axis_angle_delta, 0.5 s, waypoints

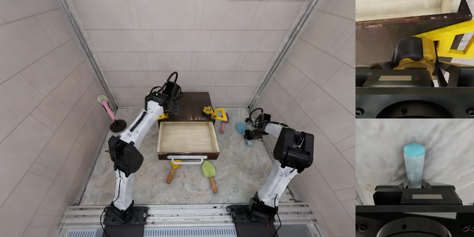R 440 -439 18, 35 5 -93, -12 99 0, 23. L 488 92 254, 60 -7 -80, 11 99 0, 68. Camera -51 60 811, 64 -1 -77, -1 -100 0

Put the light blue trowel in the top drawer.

right position: -0.2 0.1 2.4; rotation: 0.87 -0.40 0.29 0.5; gripper: 0.0
left position: 0.0 0.0 0.1; rotation: 0.83 0.56 -0.06 0.1; gripper: 8.6
